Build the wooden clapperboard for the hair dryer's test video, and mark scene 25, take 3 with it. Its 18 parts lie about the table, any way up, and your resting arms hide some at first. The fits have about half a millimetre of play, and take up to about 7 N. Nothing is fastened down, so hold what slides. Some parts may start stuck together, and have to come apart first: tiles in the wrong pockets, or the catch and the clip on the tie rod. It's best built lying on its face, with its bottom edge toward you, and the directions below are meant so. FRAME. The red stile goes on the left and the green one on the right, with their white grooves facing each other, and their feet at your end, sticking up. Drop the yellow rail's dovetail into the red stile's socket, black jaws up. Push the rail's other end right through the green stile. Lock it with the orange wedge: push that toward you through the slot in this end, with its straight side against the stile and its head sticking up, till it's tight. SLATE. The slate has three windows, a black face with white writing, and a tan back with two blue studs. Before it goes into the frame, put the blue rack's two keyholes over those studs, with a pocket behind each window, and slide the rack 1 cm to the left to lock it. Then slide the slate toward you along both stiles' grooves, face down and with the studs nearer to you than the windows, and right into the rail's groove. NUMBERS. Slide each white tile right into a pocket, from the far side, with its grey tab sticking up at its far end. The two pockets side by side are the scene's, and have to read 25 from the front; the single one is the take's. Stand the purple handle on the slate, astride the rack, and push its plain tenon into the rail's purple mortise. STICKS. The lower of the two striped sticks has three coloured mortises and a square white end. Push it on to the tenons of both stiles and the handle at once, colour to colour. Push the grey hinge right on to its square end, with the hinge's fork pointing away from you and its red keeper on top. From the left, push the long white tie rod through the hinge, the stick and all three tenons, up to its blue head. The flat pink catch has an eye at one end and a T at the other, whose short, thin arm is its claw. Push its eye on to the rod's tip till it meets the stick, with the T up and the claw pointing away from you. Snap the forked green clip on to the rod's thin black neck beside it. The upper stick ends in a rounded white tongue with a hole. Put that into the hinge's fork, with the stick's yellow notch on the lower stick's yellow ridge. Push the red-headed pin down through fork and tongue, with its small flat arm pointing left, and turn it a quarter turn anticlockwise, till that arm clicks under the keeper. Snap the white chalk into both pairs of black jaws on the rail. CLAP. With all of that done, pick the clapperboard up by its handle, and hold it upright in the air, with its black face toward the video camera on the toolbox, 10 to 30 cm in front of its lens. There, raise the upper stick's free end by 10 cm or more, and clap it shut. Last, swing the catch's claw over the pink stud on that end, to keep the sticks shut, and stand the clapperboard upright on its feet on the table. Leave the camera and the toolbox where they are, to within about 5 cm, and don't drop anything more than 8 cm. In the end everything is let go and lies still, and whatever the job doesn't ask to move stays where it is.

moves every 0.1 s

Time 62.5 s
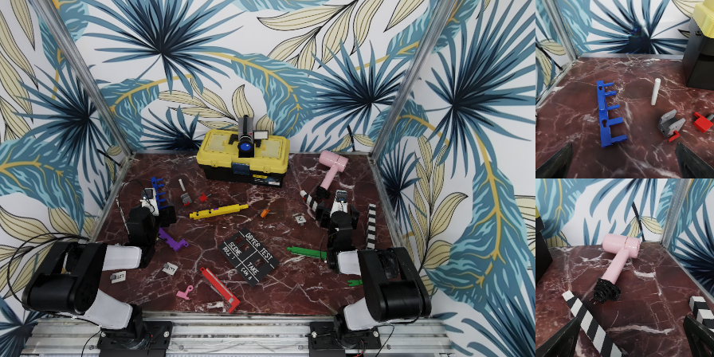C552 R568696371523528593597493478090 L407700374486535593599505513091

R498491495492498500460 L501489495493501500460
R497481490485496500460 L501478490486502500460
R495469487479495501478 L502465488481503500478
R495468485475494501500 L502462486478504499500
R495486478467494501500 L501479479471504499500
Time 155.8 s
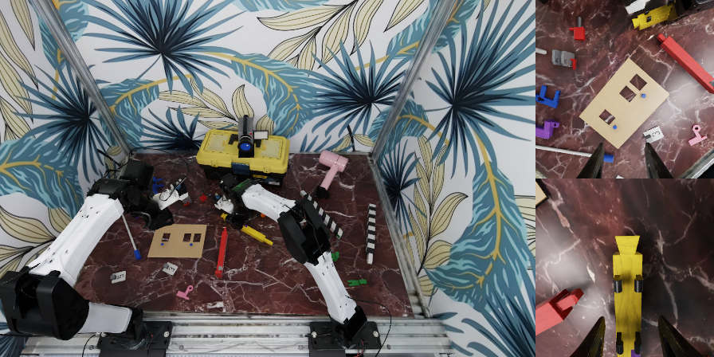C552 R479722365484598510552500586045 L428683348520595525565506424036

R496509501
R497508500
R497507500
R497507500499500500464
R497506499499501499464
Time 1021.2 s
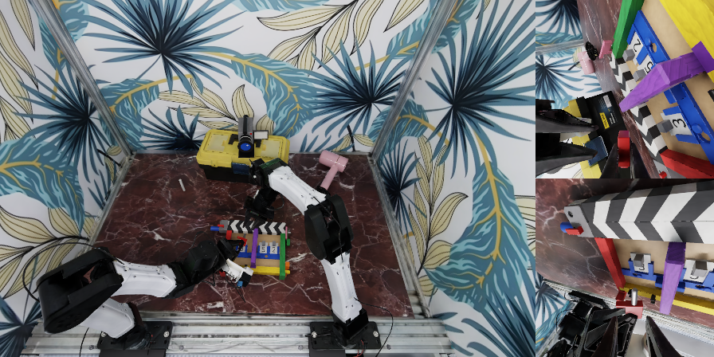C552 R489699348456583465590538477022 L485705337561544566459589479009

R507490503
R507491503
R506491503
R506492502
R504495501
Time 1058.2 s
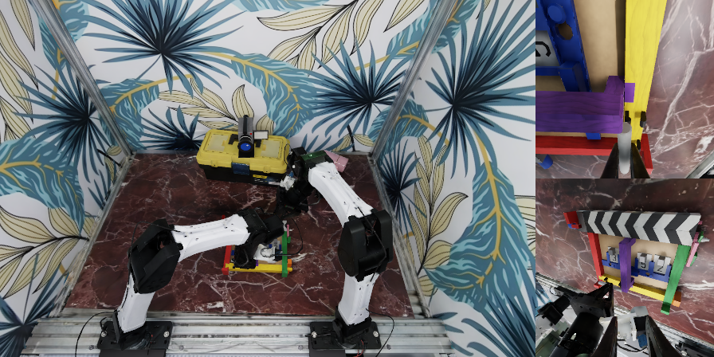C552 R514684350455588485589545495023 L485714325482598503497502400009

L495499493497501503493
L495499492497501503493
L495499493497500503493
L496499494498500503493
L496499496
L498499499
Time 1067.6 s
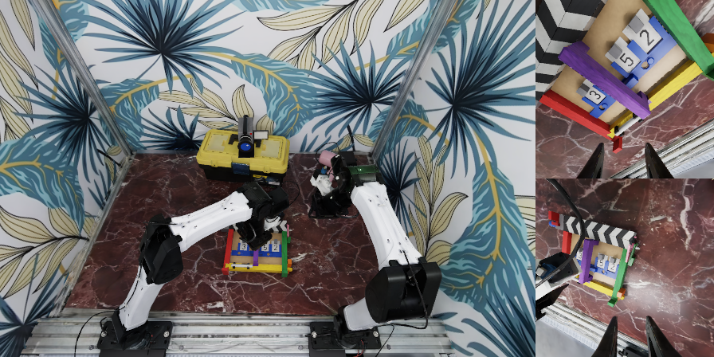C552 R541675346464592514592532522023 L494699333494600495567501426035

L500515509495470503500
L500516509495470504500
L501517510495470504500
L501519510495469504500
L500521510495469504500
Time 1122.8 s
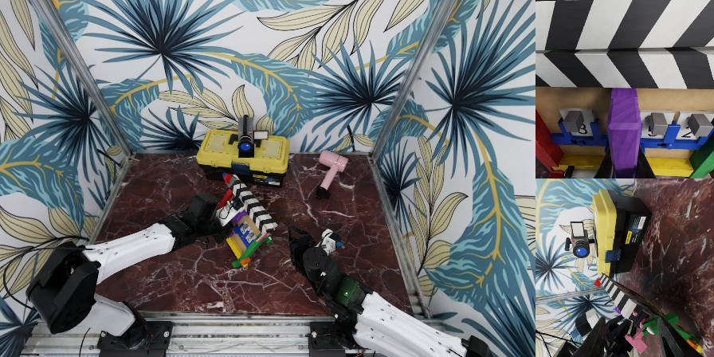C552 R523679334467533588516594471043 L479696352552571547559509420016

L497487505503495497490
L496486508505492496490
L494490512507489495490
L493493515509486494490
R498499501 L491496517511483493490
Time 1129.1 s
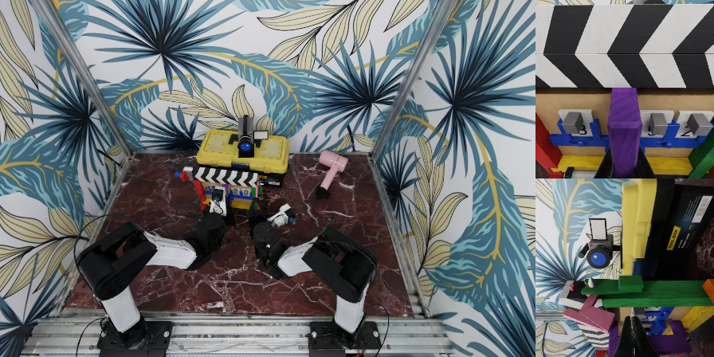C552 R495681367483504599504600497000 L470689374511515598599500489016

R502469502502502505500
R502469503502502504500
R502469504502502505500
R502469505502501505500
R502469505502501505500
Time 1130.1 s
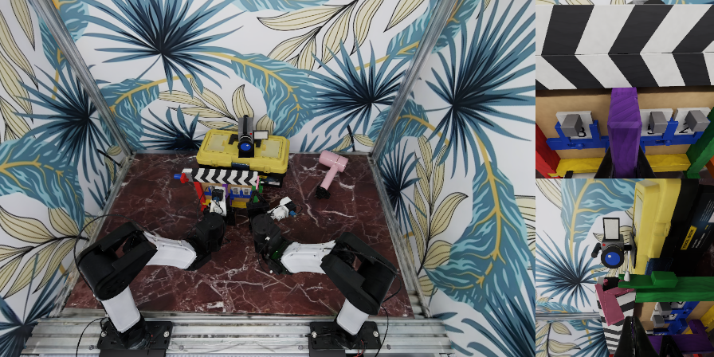C552 R495673367483505598505600496000 L470688374511515598599500489016

R504486505503502505500
R504490505503502506500
R504492498503502506500
R504494493503501505500
R505497492503501504500
R506497490502502503500
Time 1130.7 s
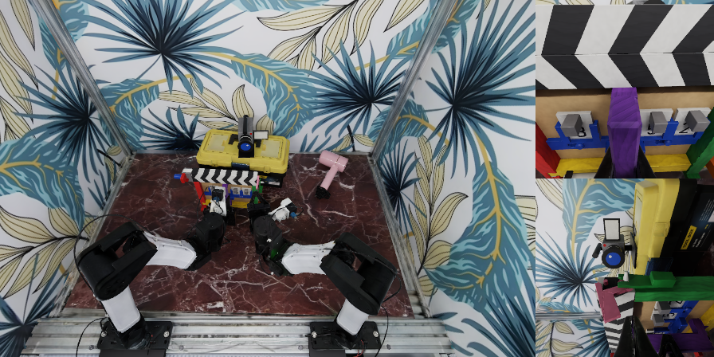C552 R496673366483504598503600497000 L470688374511515598599500489016

R505494489502502504500
R505492489502502504500
R507491489502502504500
R507492489502503504500
R507492490502503504500
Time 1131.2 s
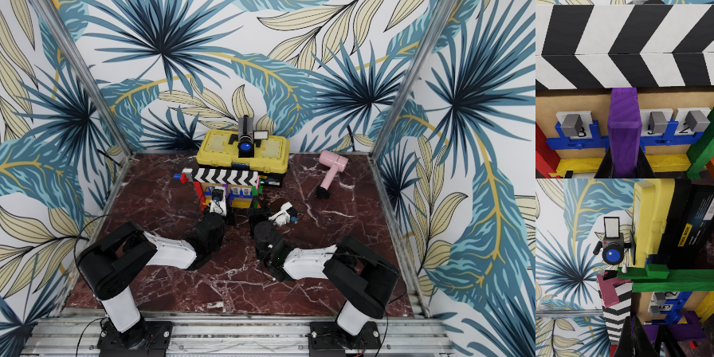C552 R496673363482504598503600497000 L470688374511515598599500489016

R506493493502503504500
R506493496502502503500
R506493498502502503500
R505493498502502503500
R505493498502502503500
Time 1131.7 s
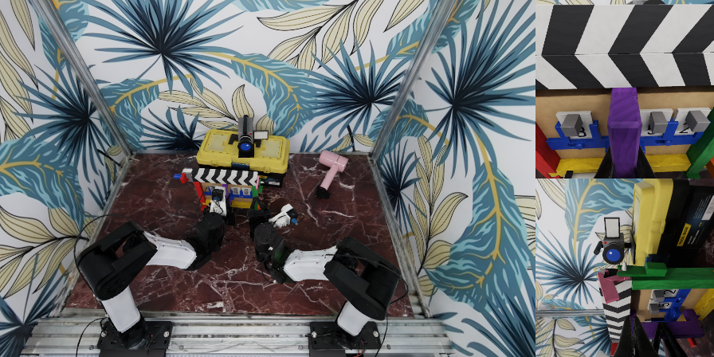C552 R496673362483503598502600497000 L470688374511515598599500489016

R505493498502502503500
R504494499501502503500
R503495499
R501498500
hold
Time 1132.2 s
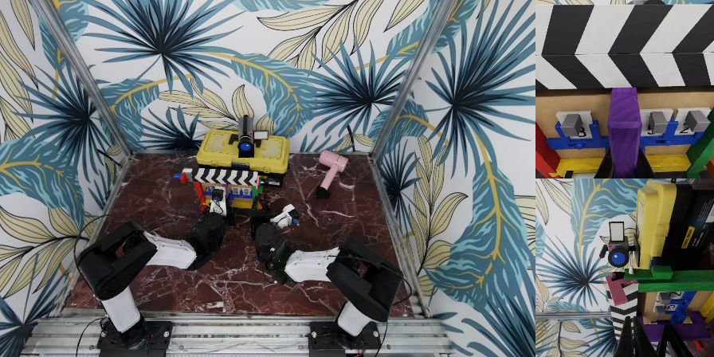C552 R497671361485501599500600499000 L470688374511515598599500489016

hold
hold
R500506507500497499500
R502512513500494499500
R500513519500494498500
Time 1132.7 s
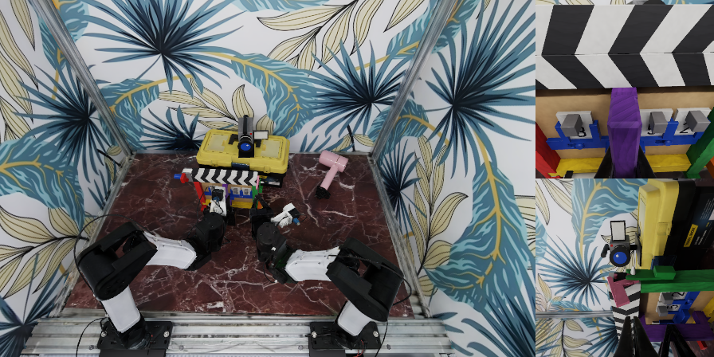C552 R498671363483500599498600499000 L470688374511515598599500489016

R498515522500495497500
R492511521499495498500
R489504521500495499500
R490494517501496500500
R492492513501497499500
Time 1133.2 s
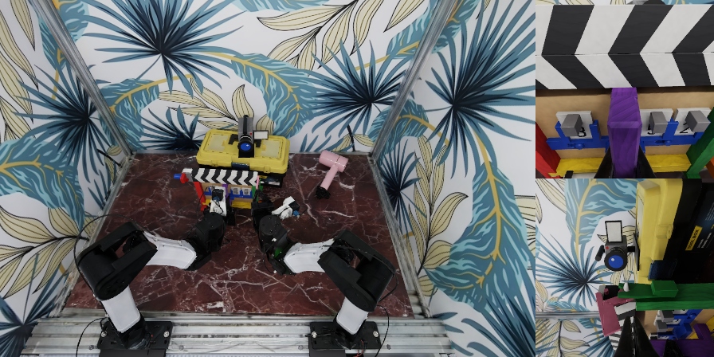C552 R497673369481500598498600500000 L470689374511515598599500489016

R495493509499498498500
R496492507499498497500
R497490507
R499486506
R499484506
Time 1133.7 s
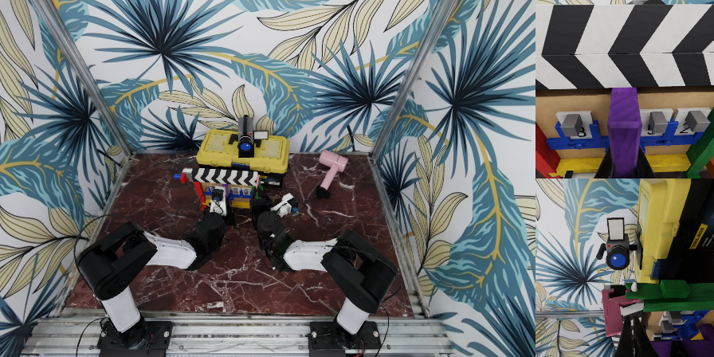C552 R496671370480502598500600498000 L470689374511515598599500489016

R499484506
R499488506
R499491506
R500494505
R500494505
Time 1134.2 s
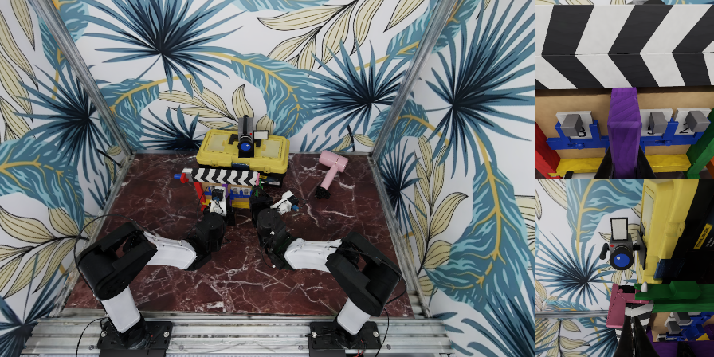C552 R496669370480502598500600498000 L470689374511515598599500489016

R500498504
R499504504
R500507497
R501509491
R502511491
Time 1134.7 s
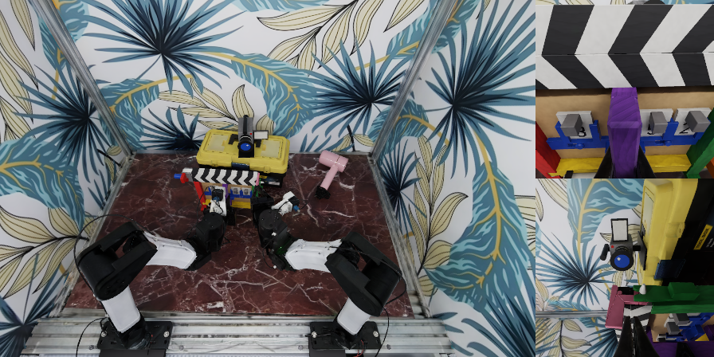C552 R497670370479501598500600498000 L470688374511515598599500489016

R502509490
R501504489
R502502488
R503500488
R504499489
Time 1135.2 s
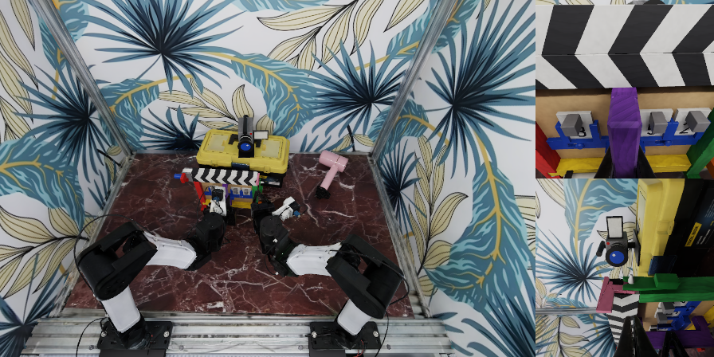C552 R497671366478502598500600498000 L470688374511515598599500489016

R504500489
R504501490
R503501493
R502501496
R502501498
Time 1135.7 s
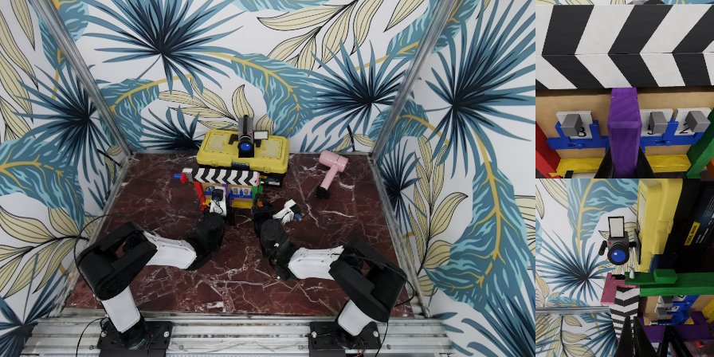C552 R498671364478501598499600499000 L470688374511515598599500489016

R502501498
R502502498
R502502498
R501502498
hold
hold
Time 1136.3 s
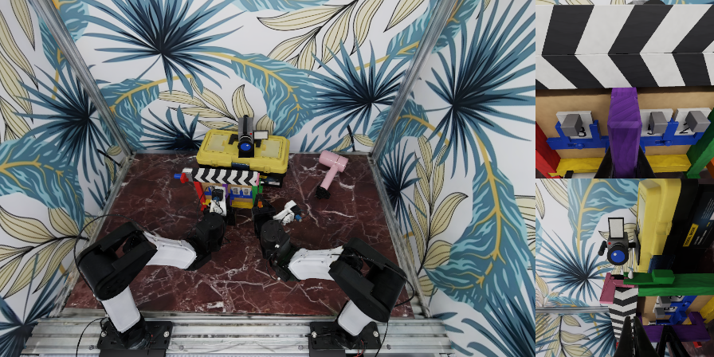C552 R498672363479501598501600499000 L470688374511515598599500489016

hold
hold
hold
R514498498497500500500 L500508498
R527497496494500500500 L500516496
R539495495491500501540 L499522494
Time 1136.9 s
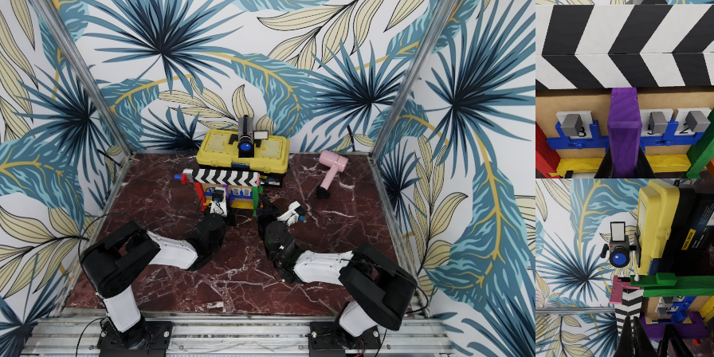C552 R503669361480502598500600498007 L470691374511515598599500489016

R541498497489499501540 L499526492
R536508497487498499536 L498520494
R529517497485496497511 L499512496502500498490
R521521497486496496506 L499504498503499497490
R516520497487496497500 L499501498503499497490
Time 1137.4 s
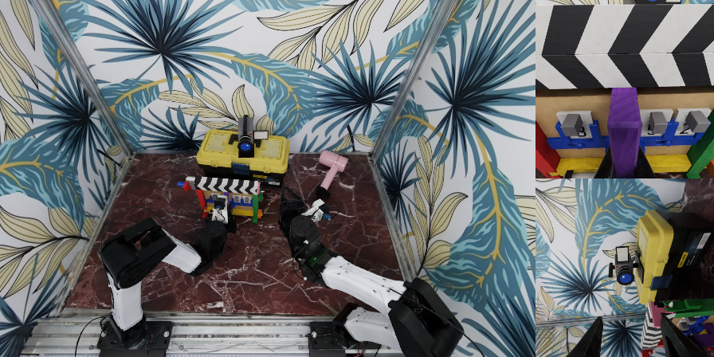C552 R518664360482509598498600491049 L470699372511516598599501488016

R512519497488496498500 L499501498502499498490
R511516497489497498500 L498502498
R510513498491497499500 L498502498
R508512498492498500500 L498503498
R508510499493498500500 L498504497
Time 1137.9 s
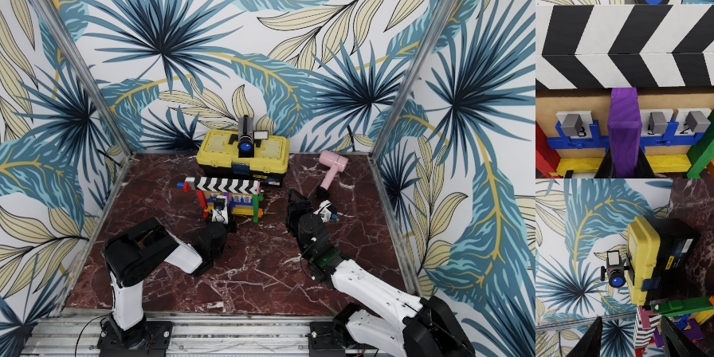C552 R523666359480516597500599484050 L470699372511514598599499489016

R507509499493498500500 L498504497
R506508500494499500500 L498504497
R502507500495499501500 L498505497
R500506501496499501500 L498507497
R500504501497499502500 L499507498
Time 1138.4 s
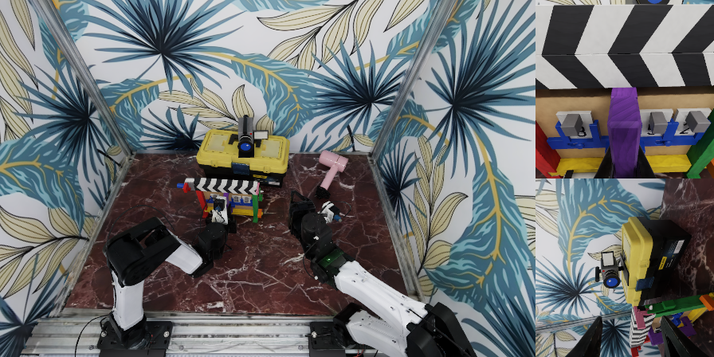C552 R525667358479520596502598480050 L470699372511514598599499489016

R500502502 L499505498
R501502502 L499504498
R500501502 L499505498
L500505498
R499498501 L500505498
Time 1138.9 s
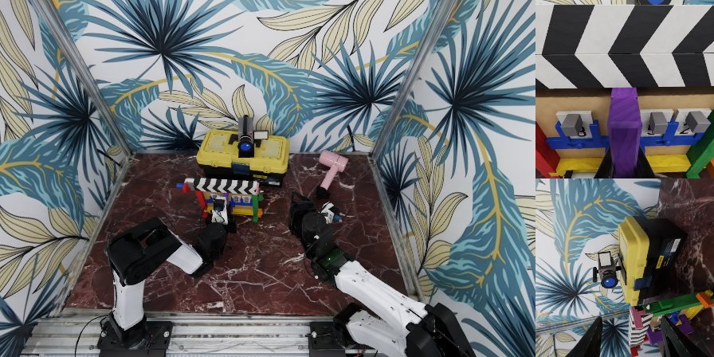C552 R525669358478522595500597478050 L470699372510513599599499490016

R499497501 L500505498
R500497502 L500505498
R500497502 L500505498
R500498501 L500505499
L500504499
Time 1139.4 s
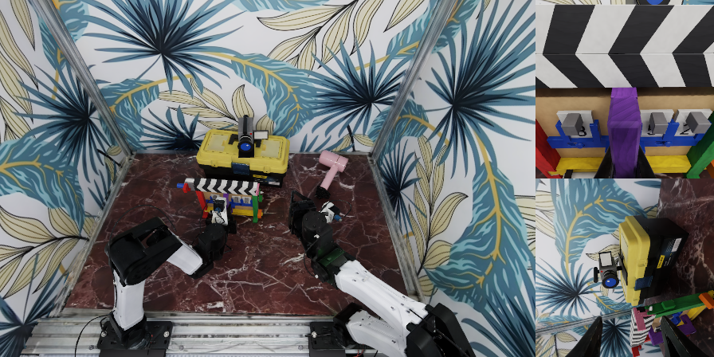C552 R525668358478522595500597478050 L470699372511513599599499489016

L500504500
L500504499
L499504500
L499504500
L499504500
L500504500
L500504500
L500504499
L499503500
L500503499
L500502499
L500501499500500500490
L499501500500500500523
L499501500500500500523
L499502499499500501518
L499507499498500503500
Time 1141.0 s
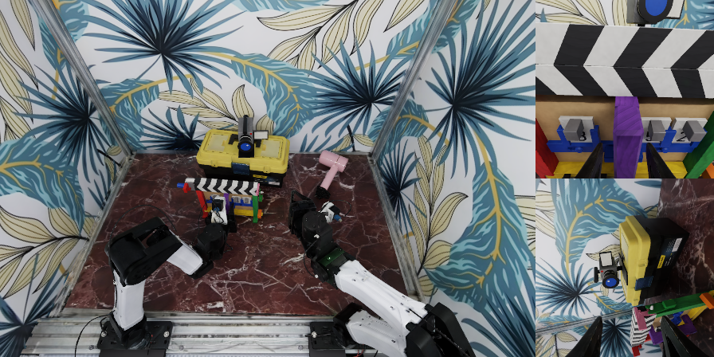C552 R525668358478521595499598478050 L470697372511510599599496489038

L499509499497500504500
L499509499497500504500
L499509499497500504500
L499508496497500504500
L498506493498500504500
L498503487498500503500
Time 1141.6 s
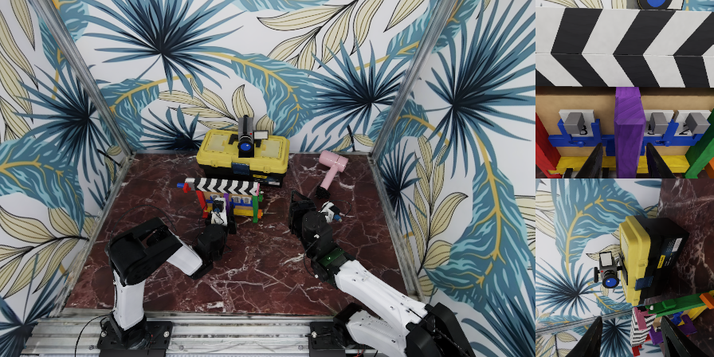C552 R525668358478521595499598478050 L470700371511513599599498489038

L498499482
L497494475501500500506
L496487471502499499506
L496484480503498498500
L496480483504497496507
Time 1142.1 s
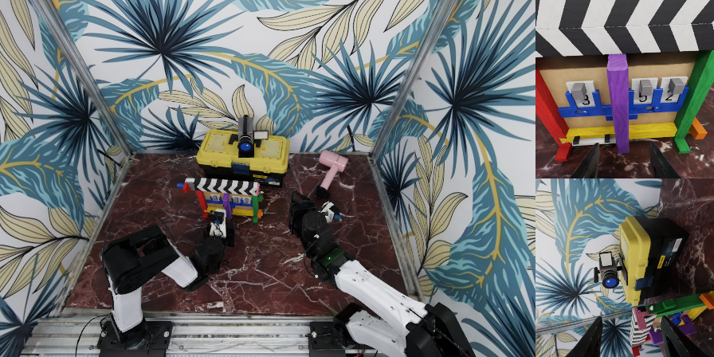C552 R525668358478521595500598478050 L470702361513516598599502486045

L495481485504497496507
L493483483503497497500
L496484485503498496500
L496484488502497496500
L496487490502497497500
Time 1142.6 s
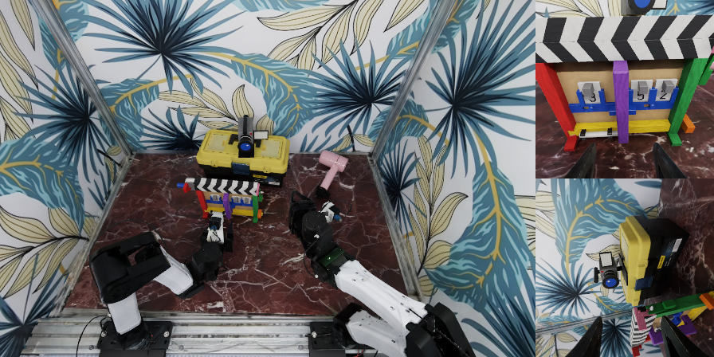C552 R525668358478521595500598478050 L469698355513514598599501487050

L496488490501498498500
L495491491
L495491491
L496492491
L497493493
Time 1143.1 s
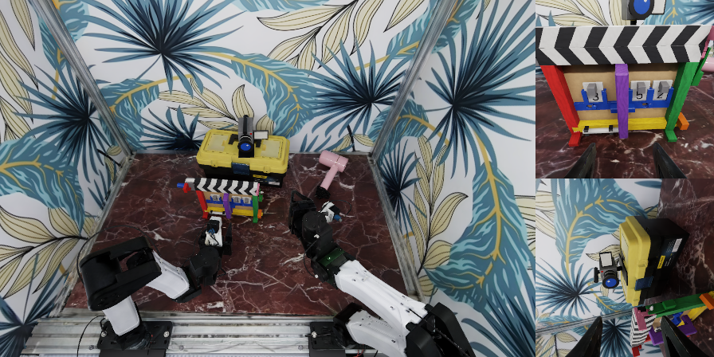C552 R525668358478521595500598478050 L468696352513514598599501487050

L497494496
L497494499501498498500
L497494499
L498494499
L498495499
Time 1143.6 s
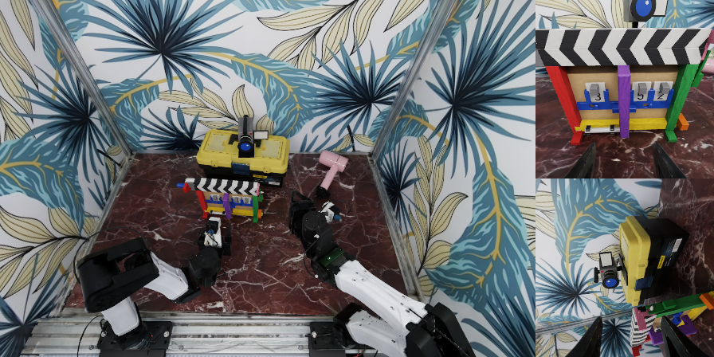C552 R525668358478521595500598478050 L468695351512514598599500488050

L499497499
hold
hold
hold
hold
